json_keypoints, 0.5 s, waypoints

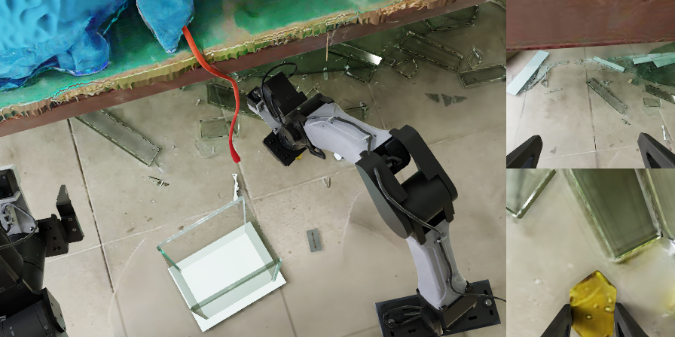R 378 -89 14, 15 9 -98, 54 -84 0, 40. L 272 322 358, 82 -1 -57, -1 -100 1, 92. Camera 11 53 1321, 24 -5 -97, -20 -98 0
{"right": {"points": [360.3, -100.3, 132.1, 361.9, -63.9, 13.8, 394.7, -114.8, 14.1]}, "left": {"points": [173.7, 323.3, 426.6, 271.9, 265.6, 358.9, 272.7, 377.6, 357.4]}}

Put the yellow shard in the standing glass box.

{"right": {"points": [340.6, -105.2, 182.4, 342.0, -72.1, 63.9, 371.4, -118.1, 64.0]}, "left": {"points": [173.7, 323.3, 426.6, 271.9, 265.6, 359.0, 272.7, 377.6, 357.5]}}
